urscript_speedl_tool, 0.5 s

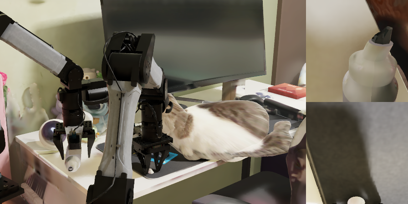R -3 560 1148, 0 100 -1, 84 1 54, 37. L -223 539 1194, 2 100 0, -99 2 -16, 71. Camera 578, 0 30 95, 100 0 0

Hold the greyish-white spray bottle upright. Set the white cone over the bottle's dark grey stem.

speedl(in_tool([0.000, 0.000, 0.000, 0.00, 0.00, 0.00]), a=5) # right
rq_move(155) # right
speedl(in_tool([0.000, 0.001, 0.000, 0.00, 0.00, -0.01]), a=5) # left
rq_move(62) # left
